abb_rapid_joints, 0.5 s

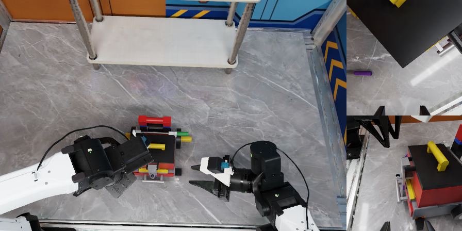R joints 17 46 16 -8 -57 -35, 158 -108 126, 17 92 -34, 98 -17 1, 35. L joints -61 82 66 -67 -12 -18, 157 90 125, 24 0 -97, -67 -73 -16, 35. Camera -43 -40 890, 43 -1 -90, 2 -100 2
T_ROB_R: MoveAbsJ [16.6,45.9,15.9,-8.2,-57.3,-34.7], vmax, fine, tool0;
T_ROB_R: g_MoveTo 34.6;
T_ROB_L: MoveAbsJ [-61.2,82.3,66.4,-67.2,-11.9,-17.5], vmax, fine, tool0;
T_ROB_L: g_MoveTo 34.8;

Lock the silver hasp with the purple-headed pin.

T_ROB_R: g_MoveTo 35.7;
T_ROB_L: MoveAbsJ [-54.8,81.6,66.0,-69.3,-7.7,16.4], vmax, fine, tool0;
T_ROB_L: g_MoveTo 35.6;
